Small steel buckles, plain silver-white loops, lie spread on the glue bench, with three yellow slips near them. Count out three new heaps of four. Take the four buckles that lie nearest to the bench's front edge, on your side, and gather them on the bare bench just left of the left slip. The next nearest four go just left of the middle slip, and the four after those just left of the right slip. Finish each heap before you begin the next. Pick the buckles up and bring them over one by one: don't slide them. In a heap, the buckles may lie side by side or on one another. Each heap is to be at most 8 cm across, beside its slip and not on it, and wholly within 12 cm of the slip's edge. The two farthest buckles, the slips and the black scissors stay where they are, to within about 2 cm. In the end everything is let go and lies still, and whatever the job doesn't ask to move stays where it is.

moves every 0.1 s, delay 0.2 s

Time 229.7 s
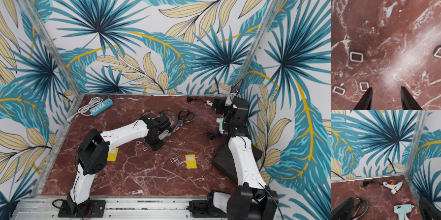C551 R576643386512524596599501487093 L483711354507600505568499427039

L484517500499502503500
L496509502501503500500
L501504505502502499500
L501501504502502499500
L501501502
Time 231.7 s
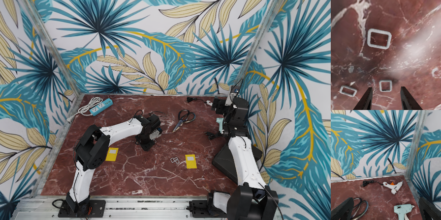C551 R576643386512524596599501487093 L475720355502600500566499425039

L495513497497499504500
L495514497497499504500
L495513497497499504500
L500500500500500500500
hold
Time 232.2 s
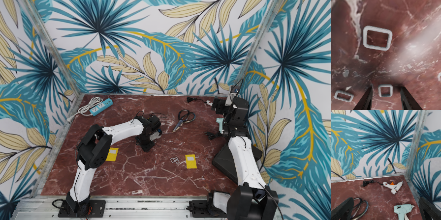C551 R576643386512524596599501487093 L474722354500600498566499424039

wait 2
L500501500500500500461
L500501500500500500461
L500501500500500500483
L500501500500500500483
L500501500500500500483
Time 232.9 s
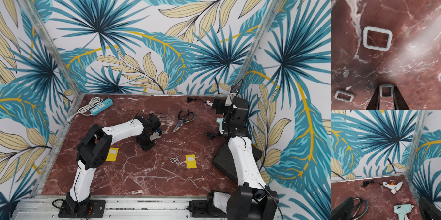C551 R576643386512524596599501487093 L475722354500600498565499424018

L499501499
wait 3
L502484502503500497490
L505467505507500494490
L516452499507502492490
L527440494508505491490
L545449483507507491490
L559462473506509492490
L564477466504508493490
